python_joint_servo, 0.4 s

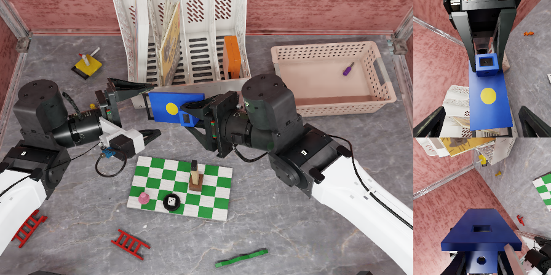R joints 39 85 72 -12 -23 107, 315 34 284, 41 82 -41, -56 -13 -82, 32. L joints -8 75 50 7 56 74, 328 108 278, 38 -91 -17, -53 -6 -84, 92. Camera 12 -6 847, 42 1 -91, 2 -100 -1
right.servo_j([0.681, 1.488, 1.254, -0.214, -0.393, 1.860])
right.gripper.move(0.032)
left.servo_j([-0.133, 1.304, 0.876, 0.128, 0.986, 1.288])
left.gripper.move(0.092)

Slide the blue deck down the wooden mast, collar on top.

right.servo_j([0.681, 1.488, 1.261, -0.209, -0.393, 1.857])
right.gripper.move(0.000)
left.servo_j([-0.133, 1.304, 0.876, 0.128, 0.985, 1.288])
left.gripper.move(0.094)
